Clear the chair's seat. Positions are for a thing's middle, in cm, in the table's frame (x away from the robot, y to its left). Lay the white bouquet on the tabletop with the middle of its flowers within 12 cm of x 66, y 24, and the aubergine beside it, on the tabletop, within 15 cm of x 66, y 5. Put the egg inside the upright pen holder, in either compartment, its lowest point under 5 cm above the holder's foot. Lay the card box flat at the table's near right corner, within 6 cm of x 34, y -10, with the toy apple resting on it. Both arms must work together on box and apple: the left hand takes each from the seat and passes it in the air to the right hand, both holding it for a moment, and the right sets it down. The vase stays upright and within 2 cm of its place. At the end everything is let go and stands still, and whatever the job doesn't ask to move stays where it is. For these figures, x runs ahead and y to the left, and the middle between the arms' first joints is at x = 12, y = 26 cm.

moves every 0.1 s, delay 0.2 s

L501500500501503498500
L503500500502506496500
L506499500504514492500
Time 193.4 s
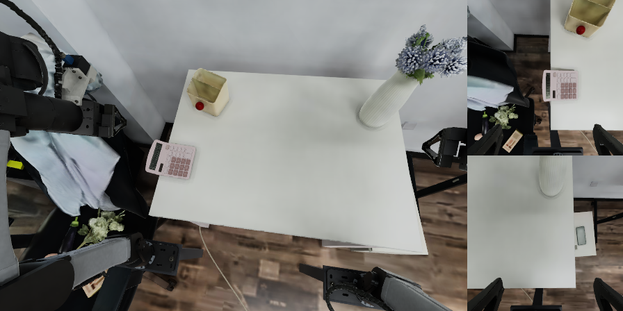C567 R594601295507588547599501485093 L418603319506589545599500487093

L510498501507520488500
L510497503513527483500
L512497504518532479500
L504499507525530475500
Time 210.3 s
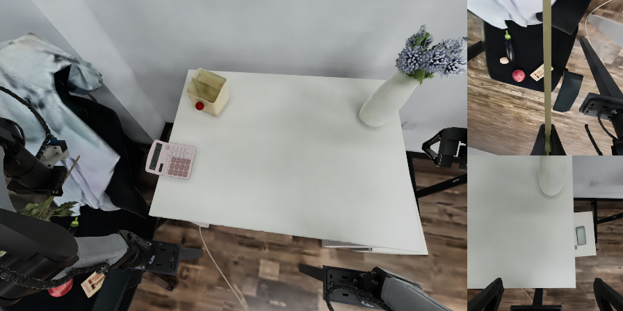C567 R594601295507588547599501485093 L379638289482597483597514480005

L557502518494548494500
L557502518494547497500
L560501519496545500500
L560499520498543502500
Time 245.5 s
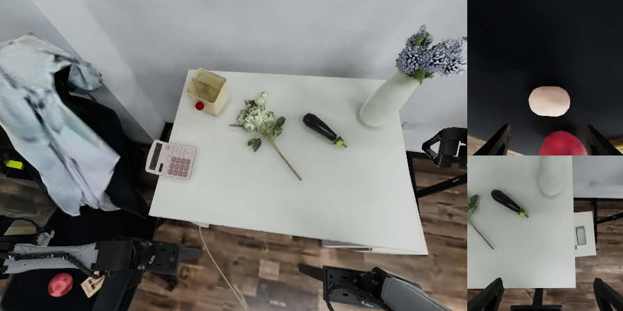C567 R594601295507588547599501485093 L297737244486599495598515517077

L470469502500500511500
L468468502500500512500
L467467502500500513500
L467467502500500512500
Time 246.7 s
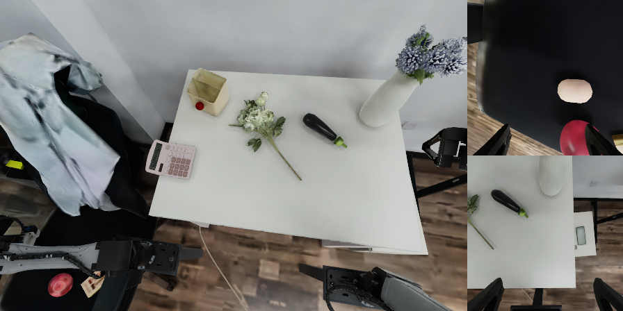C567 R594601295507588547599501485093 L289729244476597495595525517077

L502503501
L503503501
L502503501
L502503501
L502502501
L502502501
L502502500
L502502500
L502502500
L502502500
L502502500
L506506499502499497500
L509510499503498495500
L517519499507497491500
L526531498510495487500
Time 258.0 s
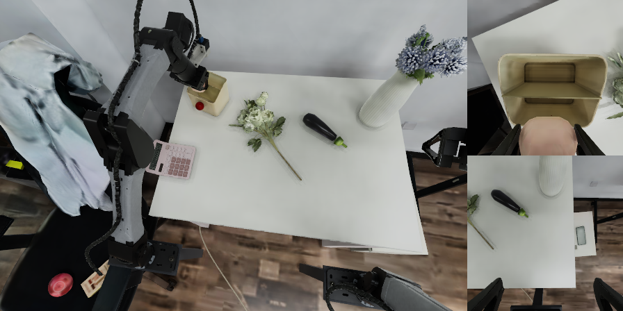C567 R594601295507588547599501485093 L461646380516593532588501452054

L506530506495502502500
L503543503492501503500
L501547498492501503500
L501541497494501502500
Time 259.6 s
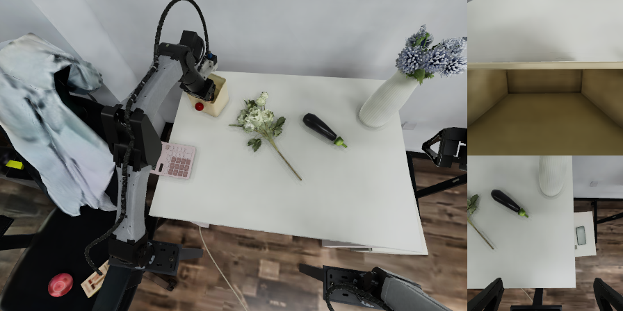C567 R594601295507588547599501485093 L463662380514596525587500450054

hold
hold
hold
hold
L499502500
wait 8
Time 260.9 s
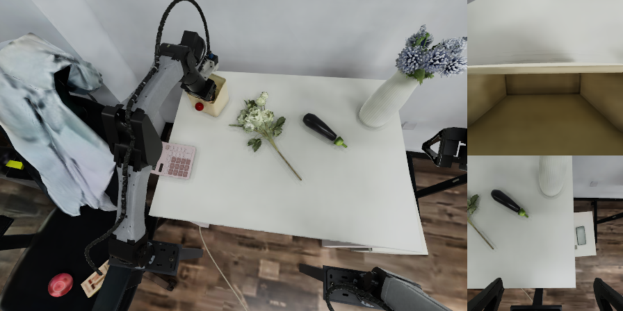C567 R594601295507588547599501485093 L463663380514596525586500450054

hold
hold
hold
L499498500500500500514
L500499500500500500507
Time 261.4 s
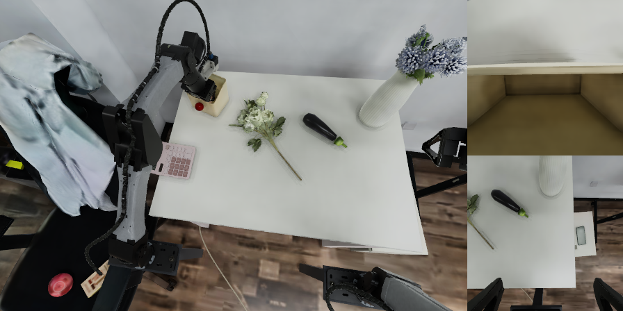C567 R594601295507588547599501485093 L463663380514596525586500450054

hold
hold
hold
hold
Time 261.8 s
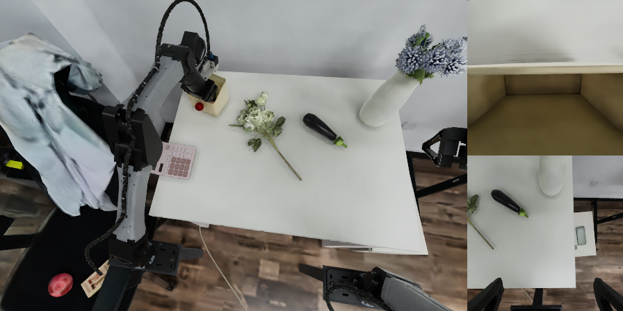C567 R594601295507588547599501485093 L463663380514596525586500450062

hold
L499492498
L497485496
L495468491502500500500
L493451488503500499500
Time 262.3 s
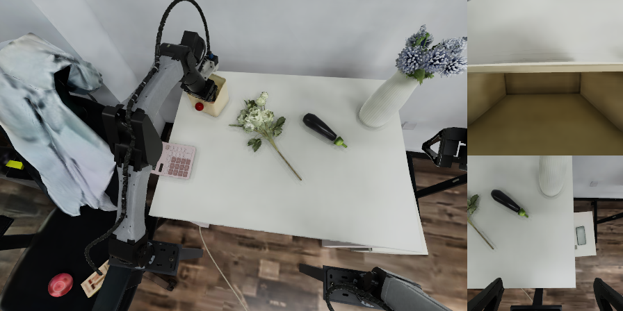C567 R594601295507588547599501485093 L463662380514596524586500450062

L489436481505498498500
L487421478507496497500
L477421464505487496500
L468433449499478496500
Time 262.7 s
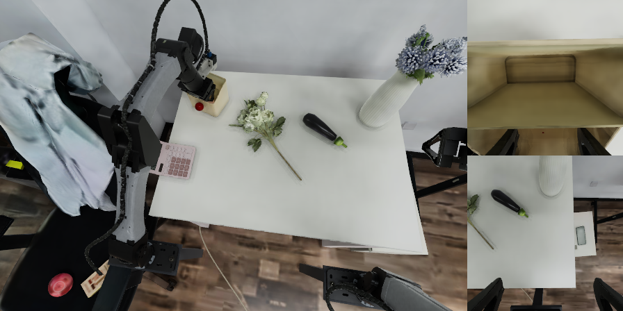C567 R594601295507588547599501485093 L461649375515595526587500451062

L461454434492470497500
L459466429490464497500
L456478426489461497500
L455484425489459498500
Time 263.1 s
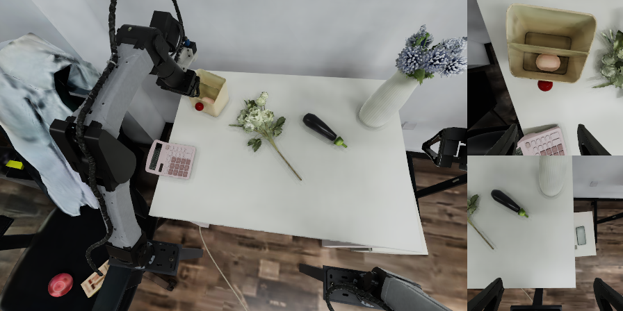C567 R594601295507588547599501485093 L450635357510597523597496474062

L452491427490458498500
L451497428490458499500
L450506429489457500500
L451511431488457500500
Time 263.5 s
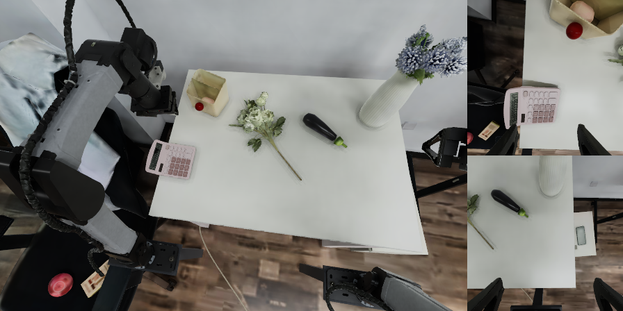C567 R594601295507588547599501485093 L437633337505599514599494509062

L451517433488457500500
L451522435487457500500
L451525438486457499506
L452528441485458498506
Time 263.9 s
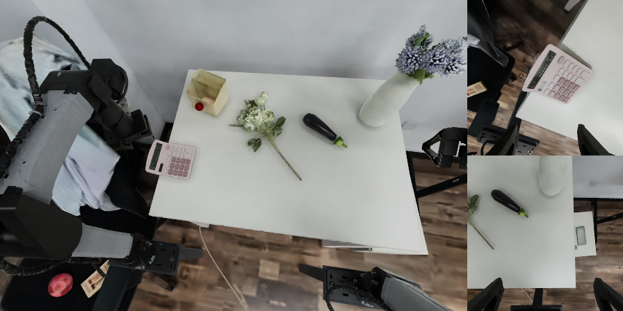C567 R594601295507588547599501485093 L418640315501600500583499555063

L454530443485458496507
L458530444485459494500
L461530447486460492505
L463531450487461490500
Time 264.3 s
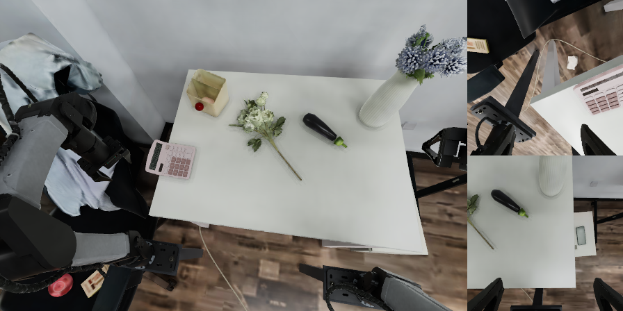C567 R594601295507588547599501485093 L400650298509598485550509586071

L463535451488463488505
L464538451489464487500
L465539451491467487505
L465540451493470488500
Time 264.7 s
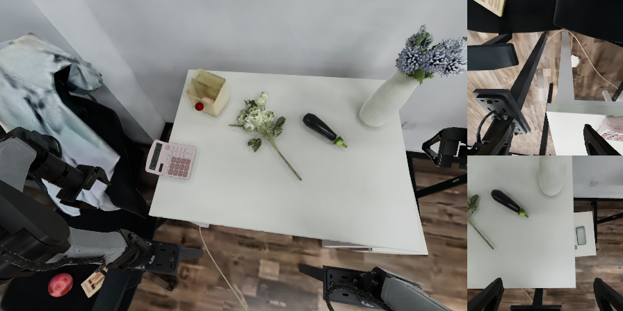C567 R594601295507588547599501485093 L386659284526595480515517598076

L466543450494473489505
L465545450495476491500
L463546450496480495505
L460547450497482499500
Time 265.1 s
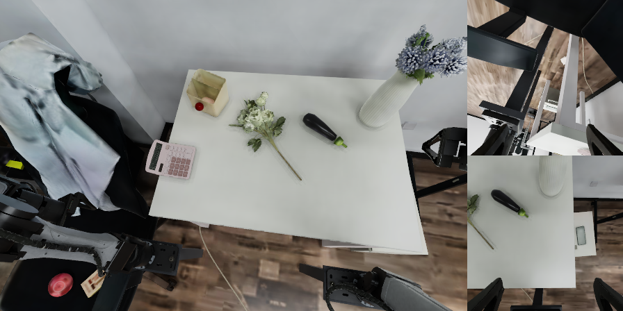C567 R594601295507588547599501485093 L374674267545588486482524595082

L461549449498484502505
L462551449498485503500
L462551449500486506505
L461550449500487509500
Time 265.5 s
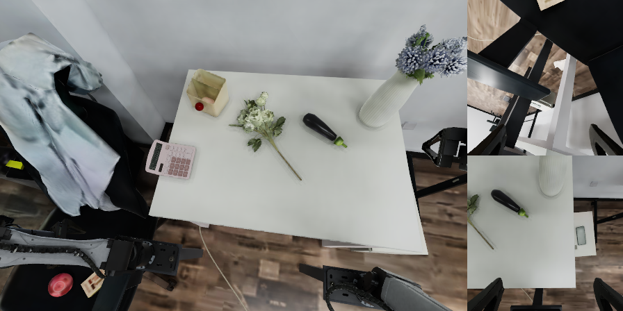C567 R594601295507588547599501485093 L360691251548587496461526588087

L460548448501487513500
L458547447502487515500
L458546448502488517500
L458545450503488518500
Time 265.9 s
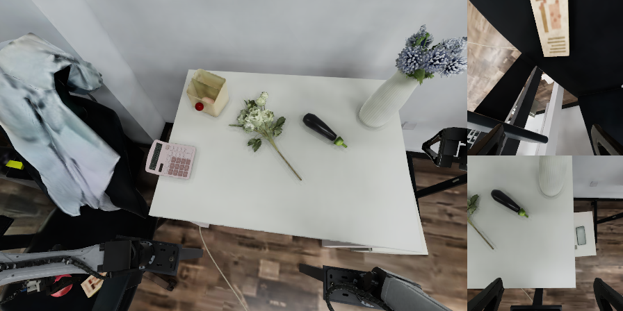C567 R594601295507588547599501485093 L346708234538592505443519580090

L466542461503491517500
L473540470503493515500
L485533485502496511500
L491527495502498507500
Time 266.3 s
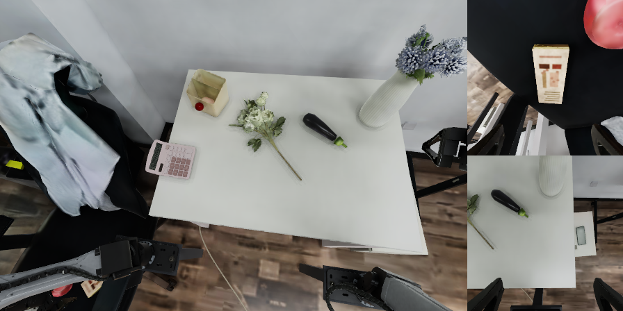C567 R594601295507588547599501485093 L334724216519598510430506571090

L495515502501500504500
L498507503
L499501503
L501500504
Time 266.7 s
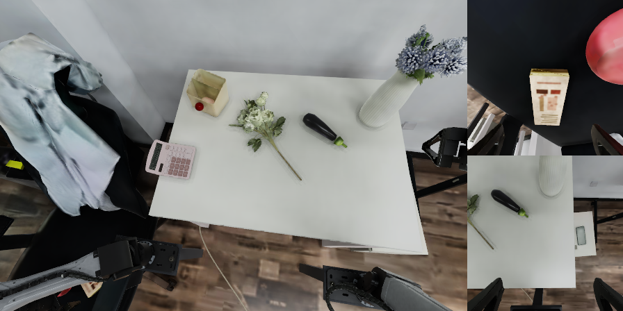C567 R594601295507588547599501485093 L333730215514598510429503570090

L503500504
L503500504
L504500504
L504500504
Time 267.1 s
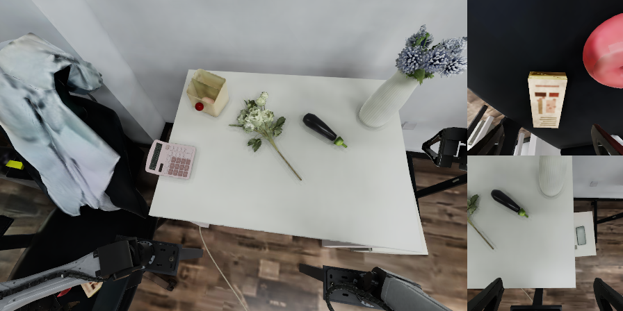C567 R594601295507588547599501485093 L332730215513599510429502570090

L504500504
L503499503
L502499502
hold
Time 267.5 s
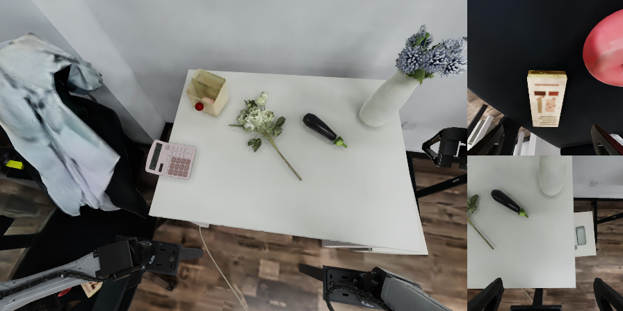C567 R594601295507588547599501485093 L333730216514598511429502570090

hold
hold
hold
hold
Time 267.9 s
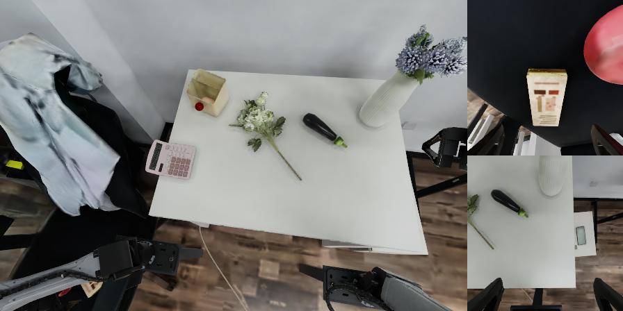C567 R594601295507588547599501485093 L333730217514598511429502570090

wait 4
L501503500
L501508502500501500500
L503519504
L504530506500503500500
L507544508
L510553508
L505549505
L498541502499501503500
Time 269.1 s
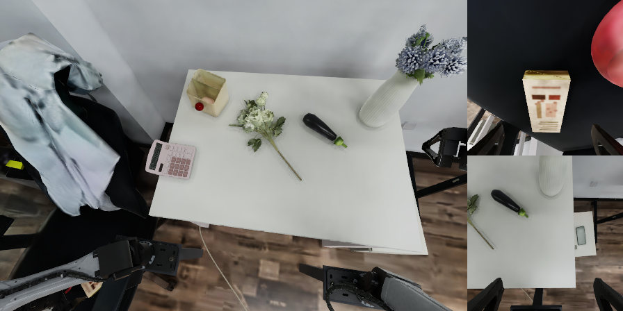C567 R594601295507588547599501485093 L337741220518598512430503572090

L492530499499501505500
L491523498499500505500
L493517498499500504495
L496513499499500502495
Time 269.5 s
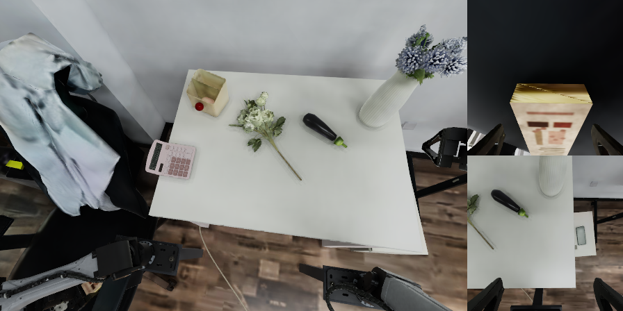C567 R594601295507588547599501485093 L337749220516598512431503572090

L497510499499500502492
L497509499500500501492
L498509500500500501492
L499509500500500501492
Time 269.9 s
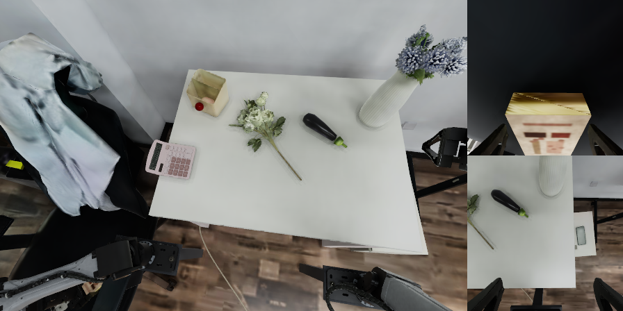C567 R594601295507588547599501485093 L337750220515598511431502572080

L502507501500500500492
L501505501500500500492
L499502500500500500492
L498500500500500501492
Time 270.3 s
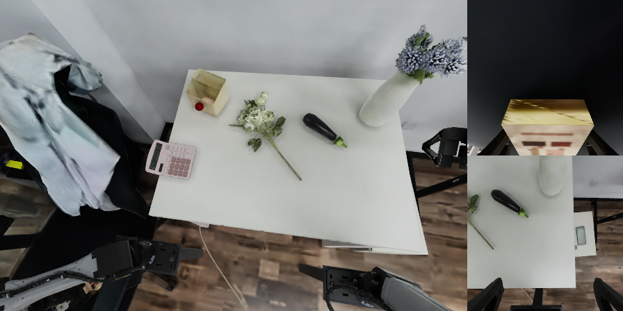C567 R594601295507588547599501485093 L337752220515598511431502572069

L498499500500500501492
L499499500500500500492
L500499500500500500492
L500499499500500500492
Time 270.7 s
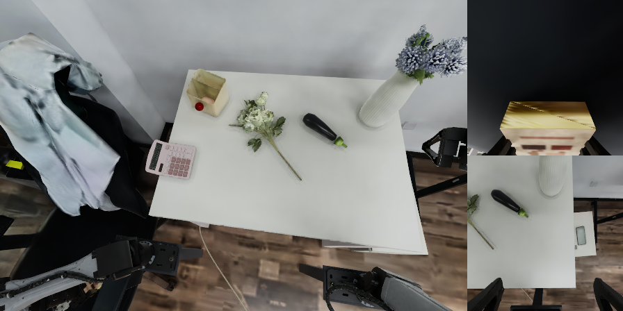C567 R594601295507588547599501485093 L337752220514598512431502572060

L500499499500500500492
L500499499500500500492
L500499499500500500495
L500499499500500500495
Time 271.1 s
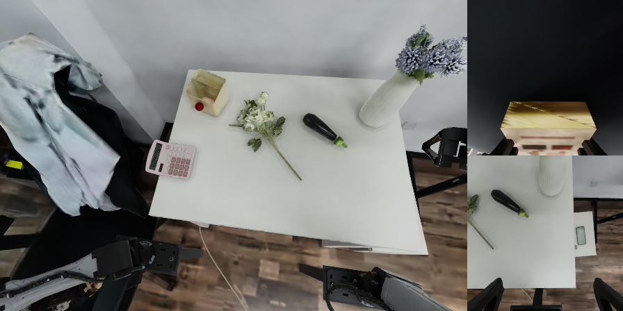C567 R594601295507588547599501485093 L337752220514598512431502572057

L500499499500500500506
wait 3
L500492500
L500485500
L500466500
L498448499
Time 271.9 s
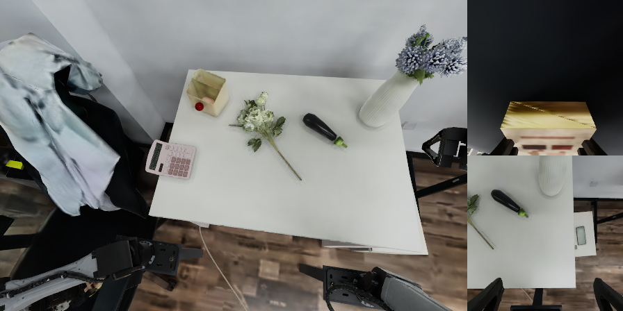C567 R594601295507588547599501485093 L337752220515598512431502572057

L494432505500496499500
L492425511501492498500
L503425528504484492500
L517428545507478486500
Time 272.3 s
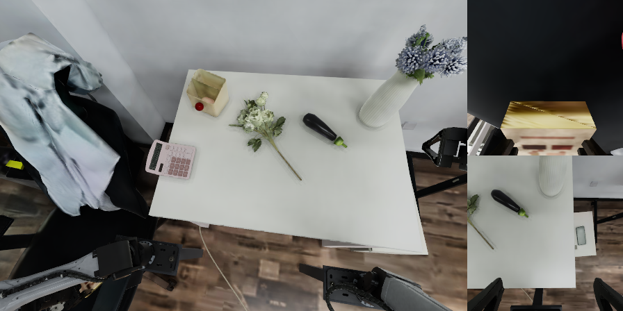C567 R594601295507588547599501485093 L336734222515598512429502570057

L530431557508473480500
L535431561507471477500
L537430561505471476500
L538428560503472476500
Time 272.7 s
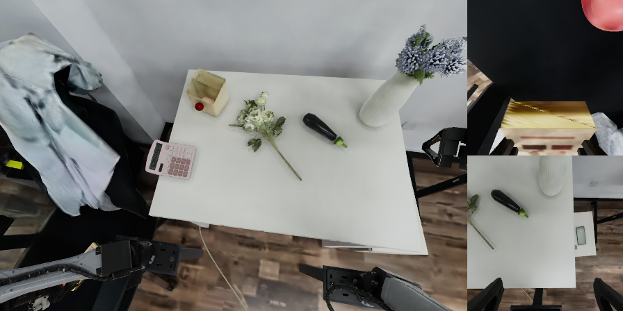C567 R594601295507588547599501485093 L340717235523595520418508557057

L541428559502476477500
L544428559501479478500
L547430558500485479500
L550431558499489481500
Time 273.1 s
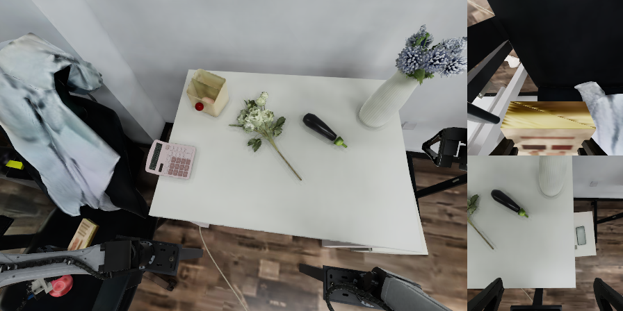C567 R594601295507588547599501485093 L350695254535590527411522540057

R499502506499498499500 L554433556499496484500
R497505513498496499500 L558435554499500487500
R492512528496490497500 L563438551500507491500
R488516542495486496500 L565441548500512493500
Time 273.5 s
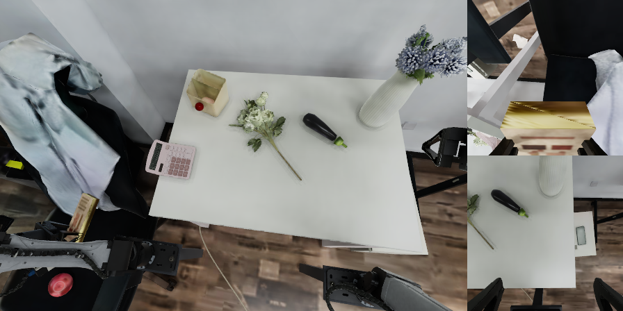C567 R593602296506589546599501486093 L361679270542587526414529541057

R479521555494480494500 L569446544501518496500
R473524562494477492500 L571451541502521498500
R463527562495475492500 L574456536503525500500
R456528558496474493500 L573460532504527502500
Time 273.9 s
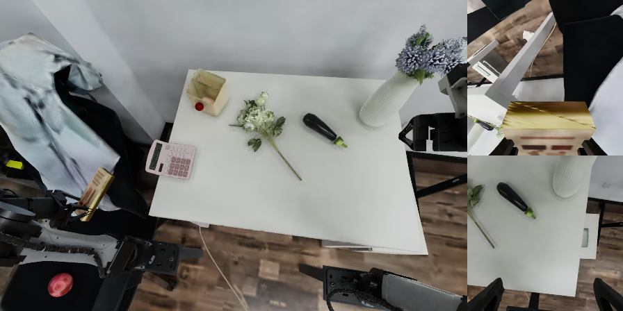C567 R587610310500593538600498504093 L378663287544588518425525561057

R448527551497474494500 L571465531504527502500
R443525546498473495500 L569468531503527503500
R435523536499473497500 L567473536501523502500
R430521529499473499500 L563473542501520503500
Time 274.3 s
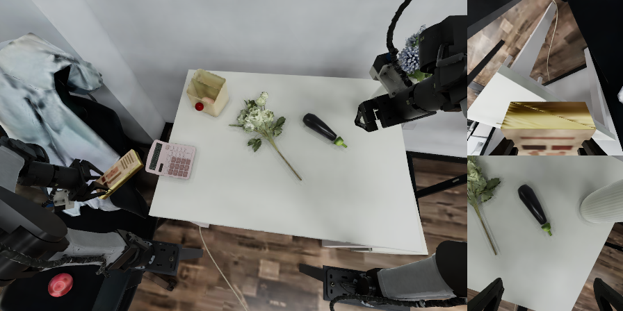C567 R570621328494595530594495532093 L400653300542590507452516586057

R425517517500472500500 L561477547502514503500
R422514511501471501500 L561484548501511503500
R419509500503470502500 L563493547501509502500
R418505495506469503500 L563496549504510502500
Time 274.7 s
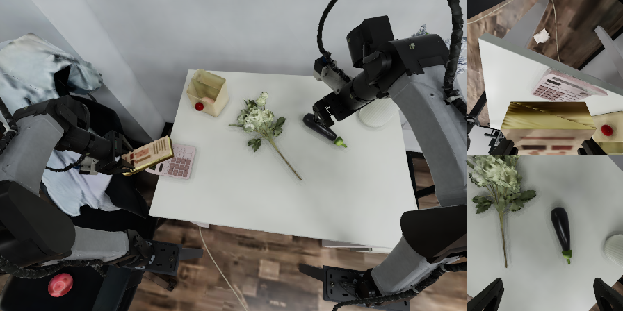C567 R543628335486596526579494561093 L424646316538592498479511597057

R418498489511469504500 L565498549510512501500
R418494487515469505500 L566498548514515500500
R422492485519471506500 L563497544519519498500
R426484484523472507500 L559495542523522497500
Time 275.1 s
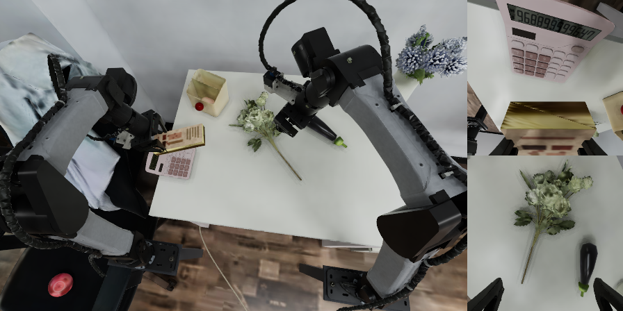C567 R520630331477593527559491580093 L444646328537593497496504600057

R436479489524476509500 L547493535524521497500
R444479496523481510500 L538491531524521497500
R460488504518488508500 L526490525520517497500
R471497509513492505500 L519490522517514497500
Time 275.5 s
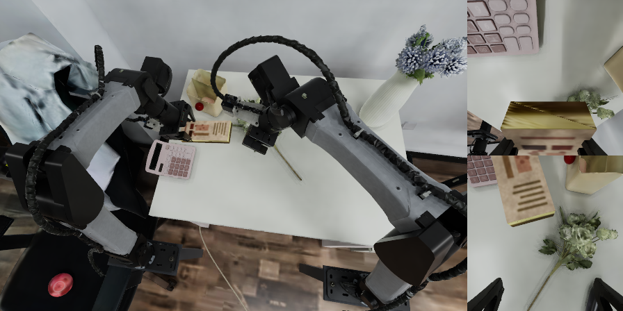C567 R499629325464586535536479591093 L460647336539592505519487597057

R484496509509496504500 L512491517512509498500
R491495507506498502500 L509492513509505498500
R495499504504499501500 L507493510507503498500
R496500502 L506493509505502498500
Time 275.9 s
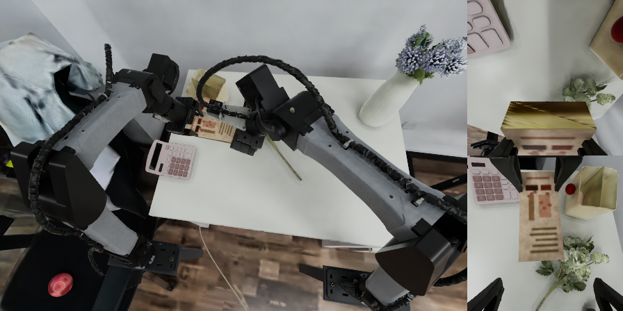C567 R493629327458581540533472590093 L463646339541591510529477593057

R497500501 L506494508505501498500
R497500500 L506494507504501498500
R498500500 L505494506504501498500
L504495505
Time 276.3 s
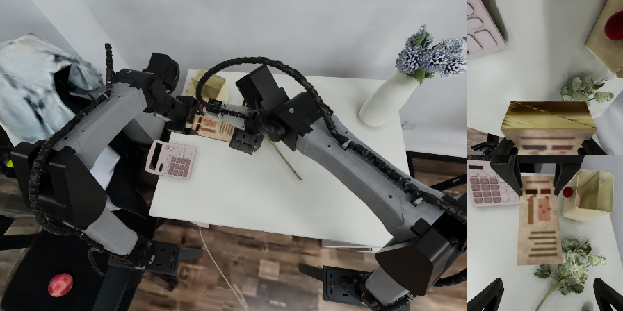C567 R492629327458581542532471590093 L464646340541590512530474592057

L503496503
L502496502
L501498500
hold
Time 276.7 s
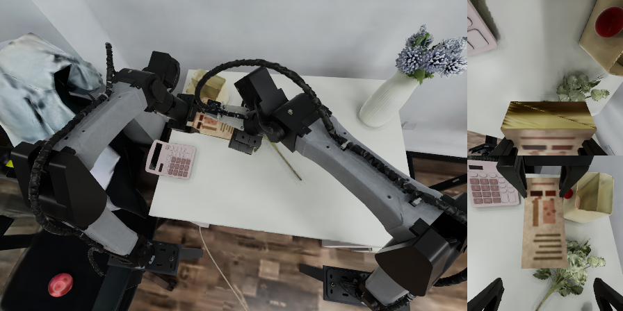C567 R492629327458580542532470590093 L465645341542589514530472591057

hold
hold
R498501501
R495503502499499501500
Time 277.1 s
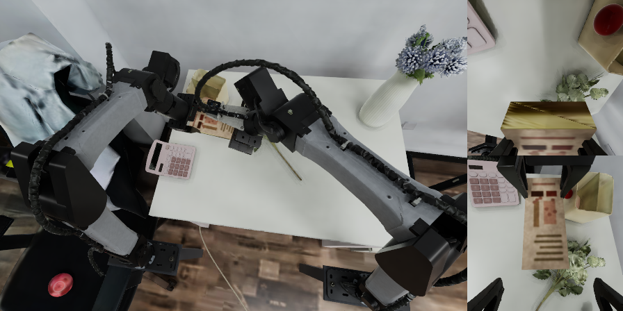C567 R492629327457580542532470590093 L465645341543589514530472591057

R489507505499498502500
R484511508499498503500
R478519511499497504500
R475523514499497504500
R476521514500498504500
R478518514500499504500
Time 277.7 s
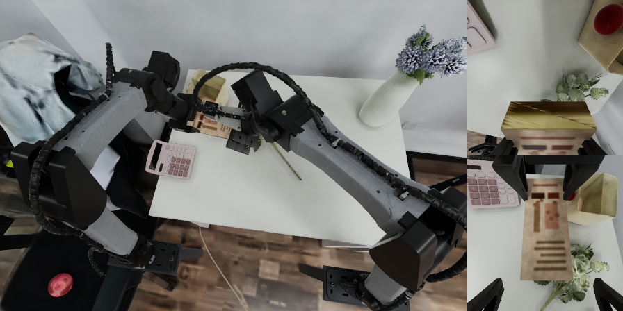C567 R488635330456580541531471591093 L465645341543589514530472591057

R481511512500499504500
R484506510500499503500
R488502508500500503495
R491500505500500503495
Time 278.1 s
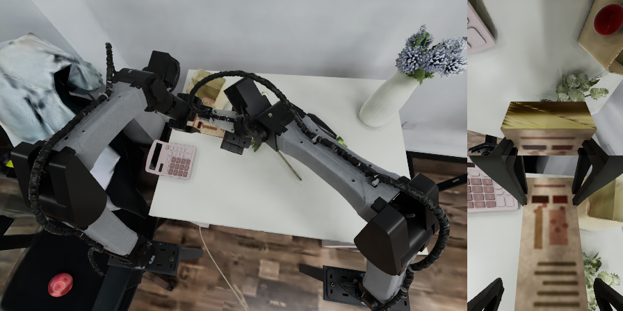C567 R485640332456580540530471591093 L465645341543589514530472591057

R493500503500500503492
R494501503499500502492
R494502502499500502492
R495502502498500502492
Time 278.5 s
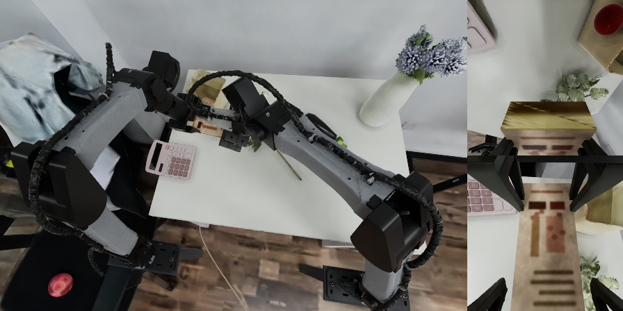C567 R484639333455579541530470590082 L465645341543589514530472591057

R495502501498500502492
R496501501499500501492
R498501500499500501492
R499500500500500501492
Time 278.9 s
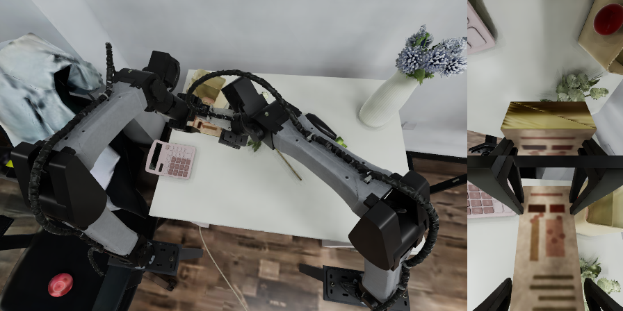C567 R483640334454579541530471591072 L465645341543589514530472591057

R499499500500500500492
R500500500500500500492
R500500500500500500492
R501500500500500500492
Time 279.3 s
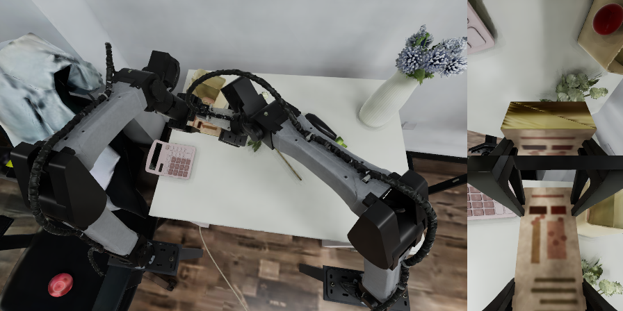C567 R482640333453579540530472591061 L465644342543589514530471591057

R501500500500500500492
R500500500500500500492
R500500500500500500495
R501500501500500500495
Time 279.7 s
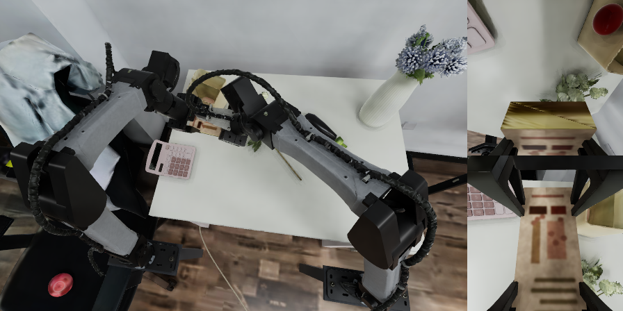C567 R482640333453579540530472591057 L465645341543589514530471591057

R501500501500500500506
hold
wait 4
L500500500499500501536
L500500500499500501536
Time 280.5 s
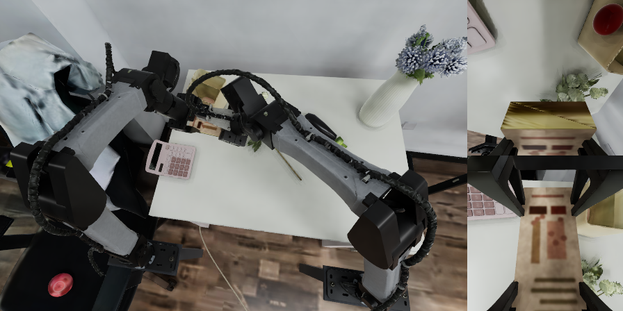C567 R482640333453579540530472591057 L465645341543589514530471591058

L500500500499500501521
hold
L501499502
L501499503
